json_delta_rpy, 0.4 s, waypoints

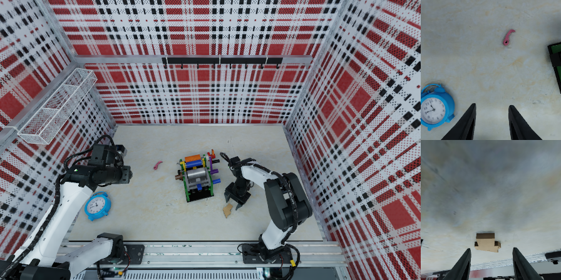R 195 -178 33, -28 21 -94, -62 -78 1, 48. L 258 282 203, 50 -1 -86, -1 -100 1, 37. Camera -124 -71 879, 65 0 -76, 0 -100 0

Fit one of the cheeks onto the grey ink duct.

{"right": {"position": {"x": 3.3, "y": 8.1, "z": -15.2}, "rotation": {"roll": 0.5, "pitch": -1.8, "yaw": -0.5}}}
